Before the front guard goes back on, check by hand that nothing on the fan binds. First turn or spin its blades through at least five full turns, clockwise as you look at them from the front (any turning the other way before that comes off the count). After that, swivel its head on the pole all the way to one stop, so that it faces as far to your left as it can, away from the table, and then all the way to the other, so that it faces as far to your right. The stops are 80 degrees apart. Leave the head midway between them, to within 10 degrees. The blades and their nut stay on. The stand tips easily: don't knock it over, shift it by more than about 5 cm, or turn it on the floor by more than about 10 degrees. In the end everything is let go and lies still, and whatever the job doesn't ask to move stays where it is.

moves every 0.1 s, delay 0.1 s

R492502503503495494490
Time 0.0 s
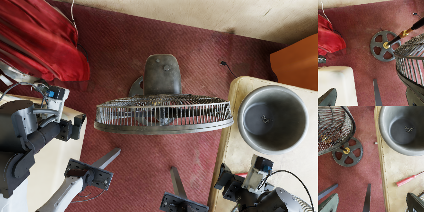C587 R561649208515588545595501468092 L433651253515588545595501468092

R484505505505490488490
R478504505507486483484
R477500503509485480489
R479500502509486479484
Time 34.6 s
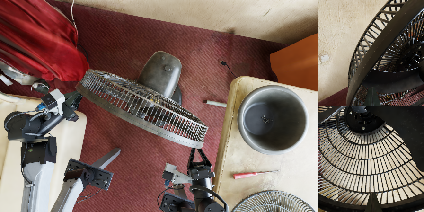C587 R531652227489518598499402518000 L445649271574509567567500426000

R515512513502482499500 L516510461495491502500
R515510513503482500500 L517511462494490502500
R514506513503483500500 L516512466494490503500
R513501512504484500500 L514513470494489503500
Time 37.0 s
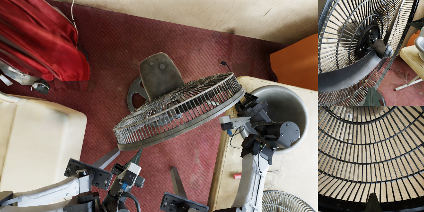C587 R565658273439502579498400501000 L490652223545524586588505453000

R500513535498489503500 L532506491500493496500
R498515535497489503500 L533506492500493496500
R497516531497490503500 L529506493500494497500
R496516528498491502500 L527506494500495498500
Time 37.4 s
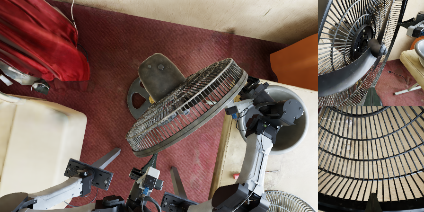C587 R565659286431501573499400500000 L501654221538522590592504460000

R495516523497492502500 L522506495500496498500
R495516520497493502500 L519506495500497499500
R498514515498497502500 L512506495
R498516518498500502500 L510506496500499501500
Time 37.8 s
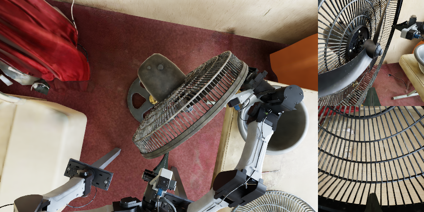C587 R564661292423500564500400500000 L509654221533520592594502466000

R497516520497501502500 L510506496
R497516522497502502500 L511507496499500502500
R497516519496503502500 L508508496
R497517519497503502500 L507507496499500501500
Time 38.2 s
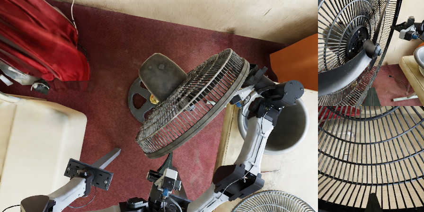C587 R563661294421500561500400499000 L512654221531519593595502468000

R497517520497503502500 L507507496
R496518521497503502500 L509508496
R495518521496503502500 L509508496500500503500
R496519519496504502500 L507508496
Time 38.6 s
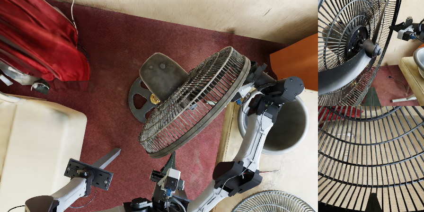C587 R563661297419500559500400499000 L514654221529519594595501470000

R496518517497504502500 L504507496
R497518515498504502500 L502507496
R497518514497505502500 L502506496499502502500
R497518514496505502500 L502507495499502502500
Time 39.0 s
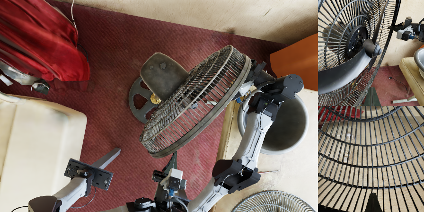C587 R563661298419500558499400499000 L515655221528518594596501471000

R498518514496505502500 L502507495499502502500
R497517514497505502500 L502507496499502503500
R498517514497505502500 L502507495499502503500
R498517514497505502500 L502507495499502503500
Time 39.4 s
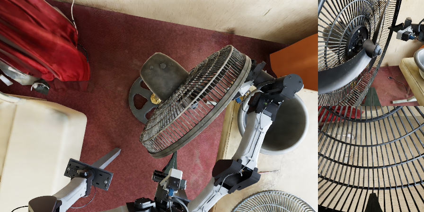C587 R563662298419500558500400500000 L515654221528518594596501471000

R498517514497505502500 L502508495499502503500
R498517514497505502500 L502508495499503503500
R498517514497505502500 L502508495499503503500
R498517514497505502500 L502508495499503503500
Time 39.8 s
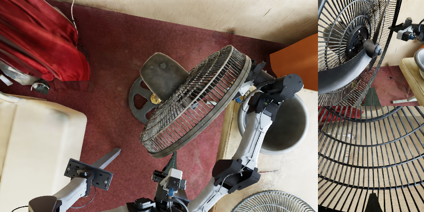C587 R563662298419500558500400499000 L515654221528518594596501472000

R498517514497505502500 L502508495499503503500
R499516513497505502500 L502508495499503503500
R500513510497505502500 L502508495499503503500
R503510508497504502500 L502508495499503503500
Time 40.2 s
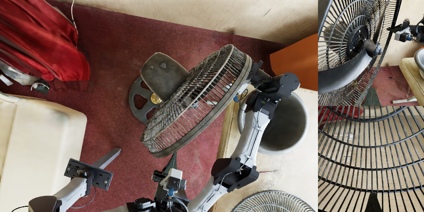C587 R561663299419500559500400500000 L515654221528518594596501472000

R503510507497504502500 L502508495499503503500
R503510507497504501500 L502508496499502503500
R503510507497504501500 L502508497499502503500
R503509506499504501500 L501507498
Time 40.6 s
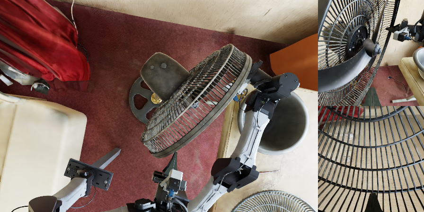C587 R561663299419500559500400500000 L515654220529519594596501471000

R504508506499504501500 L501507499
R504509506498504501500 L501507499
R504509505497504502500 L501507499
R504509505497504502500 L501507499
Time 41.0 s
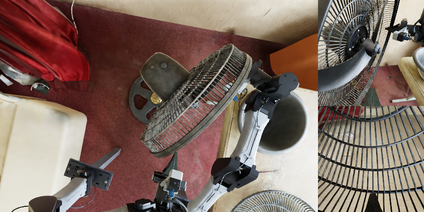C587 R561664300419500559500400499000 L515655220529519594596501471000

R503509505497504502500 L501507499
R504509505497504501500 L500507499
R504509505497504501500 L500506499
R504508505498504501500 L499505499
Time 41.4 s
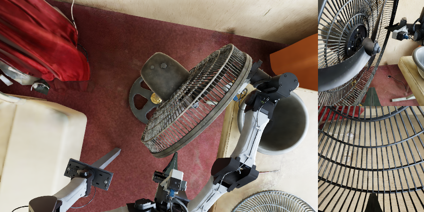C587 R561664300419500559500400500000 L515655220529519594595501470000

R504507505499503501500 L499505499
R504507505498503501500 L499504500
R504507505498503501500 L499504500
R504507505498503501500 L499504500
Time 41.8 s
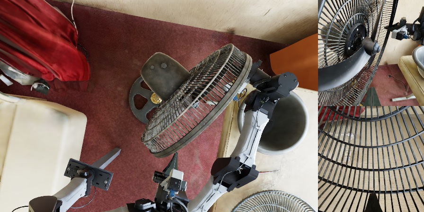C587 R561664300419500559500400500000 L515655220530520593595501470000

R504507505498504501500 L499504500
R504507505498504501500 L499504500
R504507505498504501500 L499504500
R504507505498504501500 L499504500
R504507505498504501500 L499504500
R504507505498503501500 L500503500
